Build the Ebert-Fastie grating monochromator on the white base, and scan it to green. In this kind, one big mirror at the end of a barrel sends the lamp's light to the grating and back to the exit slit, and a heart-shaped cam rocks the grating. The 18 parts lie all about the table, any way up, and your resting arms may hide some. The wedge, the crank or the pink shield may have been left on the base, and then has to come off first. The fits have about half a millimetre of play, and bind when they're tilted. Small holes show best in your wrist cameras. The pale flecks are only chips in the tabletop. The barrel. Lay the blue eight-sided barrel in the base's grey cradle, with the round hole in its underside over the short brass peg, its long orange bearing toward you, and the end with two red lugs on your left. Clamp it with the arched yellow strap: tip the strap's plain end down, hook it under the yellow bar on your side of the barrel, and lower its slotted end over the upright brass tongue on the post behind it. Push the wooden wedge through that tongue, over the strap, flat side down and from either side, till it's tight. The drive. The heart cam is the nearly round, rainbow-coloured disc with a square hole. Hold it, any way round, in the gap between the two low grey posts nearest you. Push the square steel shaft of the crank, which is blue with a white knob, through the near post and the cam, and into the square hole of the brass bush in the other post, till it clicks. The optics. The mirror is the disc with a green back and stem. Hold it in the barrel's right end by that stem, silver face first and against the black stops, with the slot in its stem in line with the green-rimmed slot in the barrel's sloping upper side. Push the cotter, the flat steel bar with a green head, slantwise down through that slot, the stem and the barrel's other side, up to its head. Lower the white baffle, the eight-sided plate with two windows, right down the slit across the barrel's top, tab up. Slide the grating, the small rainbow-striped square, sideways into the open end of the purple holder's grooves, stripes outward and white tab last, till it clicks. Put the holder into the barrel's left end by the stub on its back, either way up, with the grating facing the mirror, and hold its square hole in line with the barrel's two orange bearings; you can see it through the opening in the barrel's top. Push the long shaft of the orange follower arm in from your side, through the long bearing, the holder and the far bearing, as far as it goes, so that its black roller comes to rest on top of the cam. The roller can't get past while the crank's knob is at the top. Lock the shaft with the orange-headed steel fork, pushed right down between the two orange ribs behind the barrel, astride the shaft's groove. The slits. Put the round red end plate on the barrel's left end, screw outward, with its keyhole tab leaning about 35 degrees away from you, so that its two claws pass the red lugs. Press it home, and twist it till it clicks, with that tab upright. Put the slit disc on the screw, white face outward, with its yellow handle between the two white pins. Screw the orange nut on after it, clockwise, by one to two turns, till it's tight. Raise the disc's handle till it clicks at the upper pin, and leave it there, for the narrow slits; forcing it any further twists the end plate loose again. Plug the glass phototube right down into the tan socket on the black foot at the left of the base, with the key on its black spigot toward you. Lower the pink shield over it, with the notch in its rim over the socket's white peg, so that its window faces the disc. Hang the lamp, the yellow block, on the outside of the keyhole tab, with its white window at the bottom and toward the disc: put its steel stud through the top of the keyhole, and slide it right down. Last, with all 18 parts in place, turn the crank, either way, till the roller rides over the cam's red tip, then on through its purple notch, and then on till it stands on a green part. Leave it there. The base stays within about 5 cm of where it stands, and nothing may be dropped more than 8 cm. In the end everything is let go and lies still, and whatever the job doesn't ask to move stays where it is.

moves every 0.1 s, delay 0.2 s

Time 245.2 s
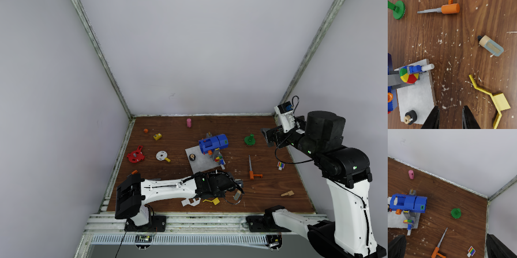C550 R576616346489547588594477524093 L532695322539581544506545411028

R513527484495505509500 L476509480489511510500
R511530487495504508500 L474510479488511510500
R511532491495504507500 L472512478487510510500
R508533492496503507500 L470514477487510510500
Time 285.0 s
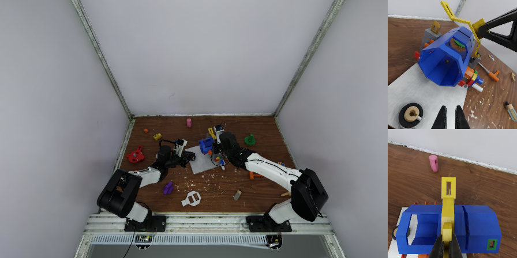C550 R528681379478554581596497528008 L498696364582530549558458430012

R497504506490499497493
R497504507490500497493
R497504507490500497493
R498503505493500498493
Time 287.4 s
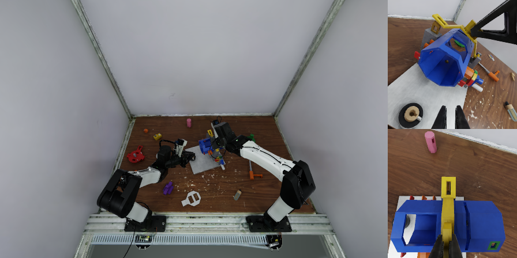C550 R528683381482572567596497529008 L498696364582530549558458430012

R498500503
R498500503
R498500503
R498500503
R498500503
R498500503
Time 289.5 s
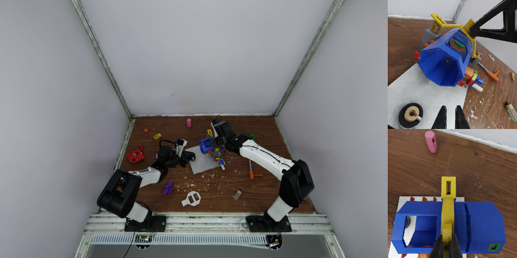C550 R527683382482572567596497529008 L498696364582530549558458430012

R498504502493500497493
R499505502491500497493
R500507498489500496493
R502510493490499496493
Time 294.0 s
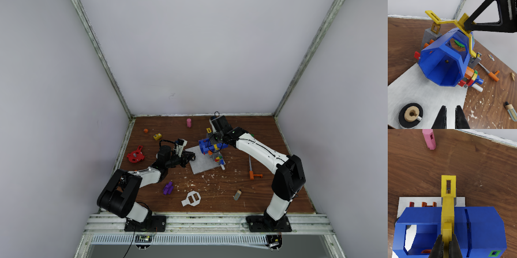C550 R526683385484578561596498528008 L498696364582530549558458430012

R503508492496499497493
R503508493496499497493
R504509493496499497493
R502504496498499499493
R499500499500500500493
R496494503503500502493
R493489508505501503493
R496492506504501502493
R497494505503501502493
R498495503502501502493
R499497502501500501493
R500499501
R500500499500500500493
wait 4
R502500497502500500493
R503500494505499501493
R504501492507499501493
R505501490508499501493
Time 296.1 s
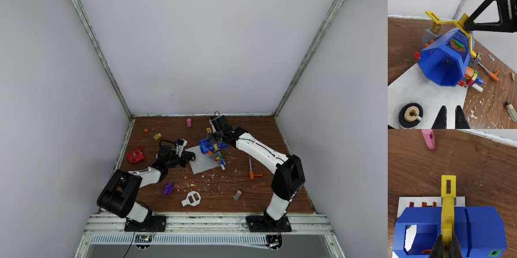C550 R526682385484577561596498528008 L498696364582530549558458430012

R503501492505499500493
R503502491505499498493
R504503489504498498493
R504506490499498496493
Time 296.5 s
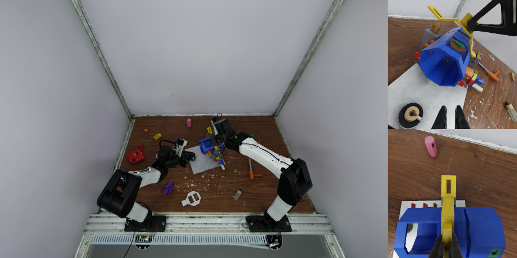C550 R527682384481572567596500527008 L498696364582530549558458430012

R502507494494498494493
R502507494493498494493
R502507493494498494493
R503506492496498495493
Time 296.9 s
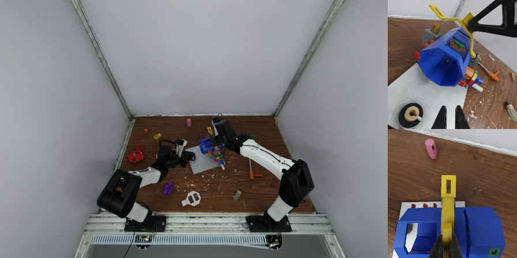C550 R527682384481571568596500527008 L498696364582530549558458430012

R503506493496498496493
R503506493496498496493
R503506493496498496493
R503506493497498496493
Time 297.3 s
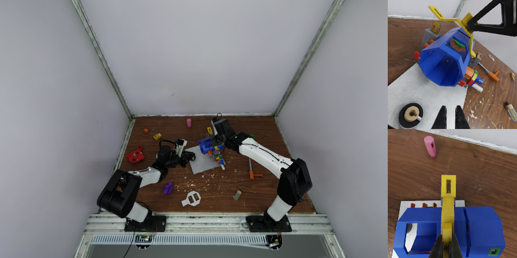C550 R527682384482572567596500527008 L498696364582530549558458430012

R503506493497498496493
R503506493497498496493
R503506493497498496493
R503506493497498496493
R503506493497498496493
R503506493497498496493
R503505494497498496493
R502505495497498497493
R502505495497499497493
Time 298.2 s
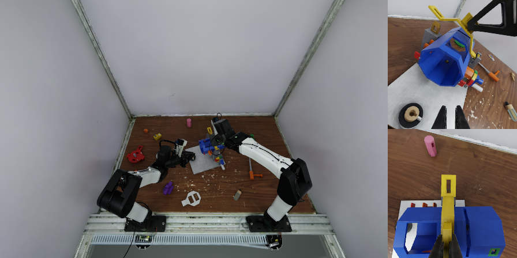C550 R527682384482572567596499527008 L498696364582530549558458430012

R502505495497499497493
R502505495497499497493
R502505496497499497493
R502505496497500498493
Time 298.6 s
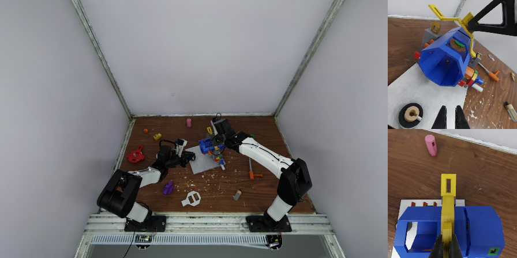C550 R527682384482573566596499528008 L498696364582530549558458430012

R499499503
R498493509505502502493
R497493510505502502493
R498493510505502502493
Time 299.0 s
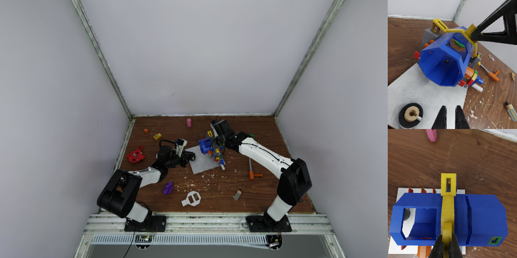C550 R528685380484578560595497531008 L498696364582530549558458430012

R498493510505502503493
R497493510505502503493
R497493510505502503493
R498493510505502502493
R498493510505502502493
R498493510505502502493
R497493510505502502493
R497493510505502503493
R498493510505502502493
R498494510504502502493
R498494510504502502493
R498494510504502502493
R498493510504502502493
R498493510504502502493
R498494510504502502493
R498494510504502502493
R497494510504502502493
R497494510504502502493
R497494510504502502493
R498494510505502502493
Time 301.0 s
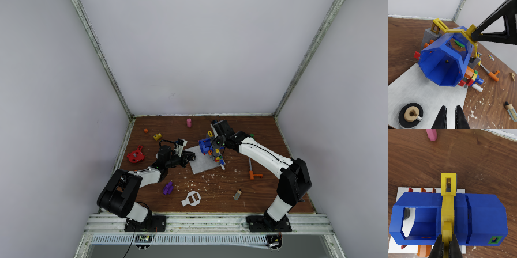C550 R528685379484578560595496531008 L498696364582530549558458430012

R498494510505502502493
R498494510505502502493
R498494510505502502493
R498494510505502502493
R498494510505502502493
R498494509504502502493
R498494507504501502493
R498494505503501502493
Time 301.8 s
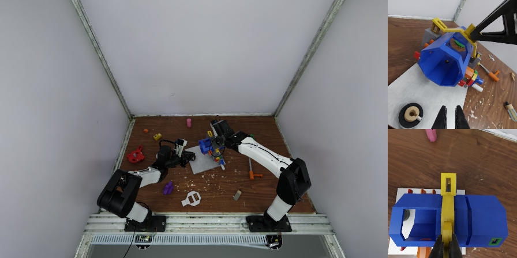C550 R528685380484578560595496530008 L498696364582530549558458430012

R498494504503501502493
R499494504503501502493
R499494504502501502493
R499495503
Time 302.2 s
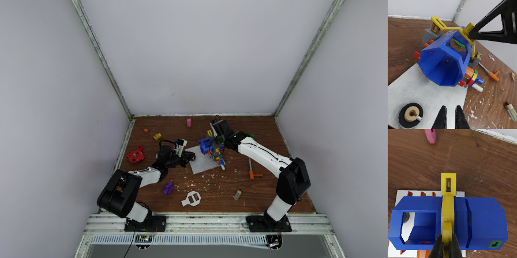C550 R528685381484577561595496530008 L498696364582530549558458430012

R499495503
R498495503
R498495503
R498495502
R498495502
R498495502
R498494503
R498495503
R498495503
R498495503
R498495503
R498495503
R498495503
R498495502
R498496501
R498496501
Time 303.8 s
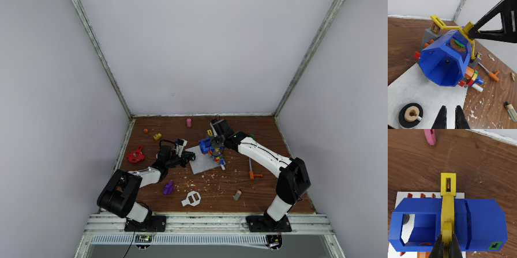C550 R527685381484577562596496529008 L498696364582530549558458430012

R498497500
R498497500
R499497500
R499497501
R499497500
R498497500
R498497500
R499497500
R499497500
R499497500
R498499501497499500493
R498500502494499499493
R497502502491499498493
R499506499489499497493
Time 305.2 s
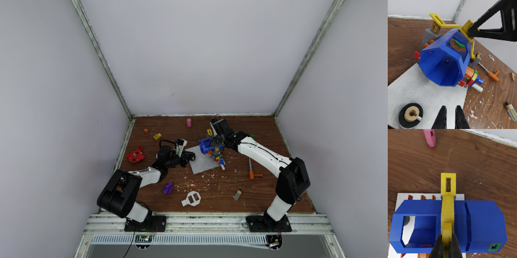C550 R527684382484577562596496529008 L498696364582530549558458430012

R500508497490499498493
R501508495493499499493
R501508494494499500493
R501508493495499500493
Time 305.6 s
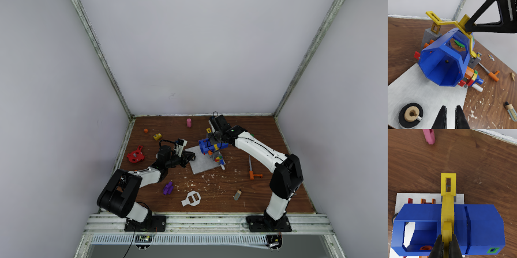C550 R526683384486580558595495529008 L498696364582530549558458430012

R501508493495499500493
R501508493495499500493
R501508493495499500493
R501508493495499500493
R501508494495499500493
R502508494495499500493
R501508494496499500493
R501508494496500499493
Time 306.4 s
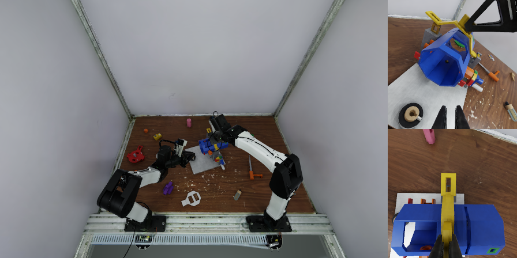C550 R526683384486580558595496529008 L498696364582530549558458430012

R501508494496500499493
R501508494496500499493
R503506490499499500493
R504505487501499501493
R505505486
R504505487
R503503489
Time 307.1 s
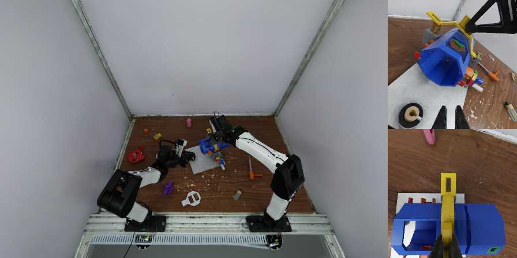C550 R527683383485580558596497529008 L498696364582530549558458430012

R502497492
R503496492
R504495492500500500493
R504495492
